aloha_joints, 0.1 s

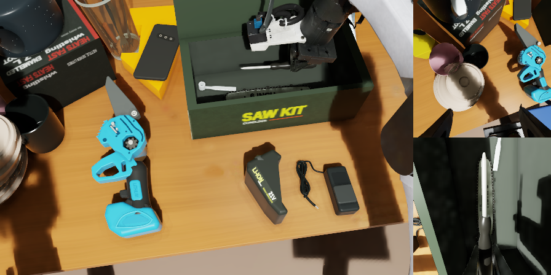R joints 17 136 136 -84 -11 -76, 451 -134 135, 5 22 -97, 100 6 6, 15. L joints 26 76 94 -86 17 35, 253 373 295, 45 -10 -89, -21 -98 1, 74. Camera -1 -1 711, 45 4 -89, 3 -100 -4
[0.459, 1.327, 1.633, -1.504, 0.301, 0.616, 0.81, 0.291, 2.372, 2.379, -1.474, -0.188, -1.331, 0.16]

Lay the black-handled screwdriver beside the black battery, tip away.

[0.459, 1.327, 1.633, -1.504, 0.301, 0.616, 0.81, 0.296, 2.325, 2.395, -1.473, -0.187, -1.325, 0.09]
